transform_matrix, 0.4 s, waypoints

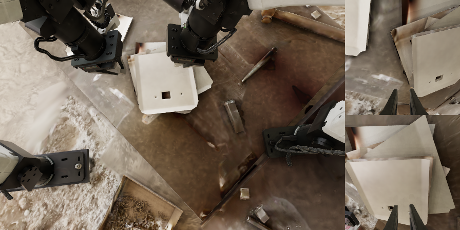R 209 -38 75, 1 25 -97, -11 -96 -25, 16. L 208 108 76, -12 -29 -95, -12 -95 30, 17. Camera -10 2 516, 21 -1 -98, -12 -99 -1
right matrix: 0.994 -0.111 0.008 0.209 -0.109 -0.961 0.253 -0.038 -0.021 -0.253 -0.967 0.075; gripper: 0.016
left matrix: 0.986 -0.117 -0.121 0.208 -0.148 -0.946 -0.288 0.108 -0.080 0.302 -0.950 0.076; gripper: 0.017

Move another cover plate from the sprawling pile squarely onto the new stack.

right matrix: 1.000 0.000 -0.007 0.186 0.002 -0.961 0.278 -0.069 -0.007 -0.278 -0.961 0.082
left matrix: 1.000 0.003 -0.009 0.189 0.000 -0.956 -0.294 0.082 -0.010 0.294 -0.956 0.082; gripper: 0.016
